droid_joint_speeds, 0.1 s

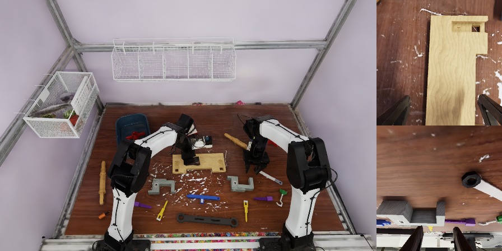R joints 13 115 86 -80 -8 17, 287 -220 60, -34 5 -94, -11 -99 -1, 36. L joints -29 120 89 -40 23 54, 378 20 52, 6 -49 -87, -100 -7 -3, 88. Camera -121 63 886, 63 -1 -78, -1 -100 0

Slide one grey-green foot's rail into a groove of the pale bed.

[0.00, 0.01, 0.02, -0.03, 0.02, -0.04, 0.61, 0.01, -0.02, -0.02, 0.03, 0.01, 0.00, 0.00]
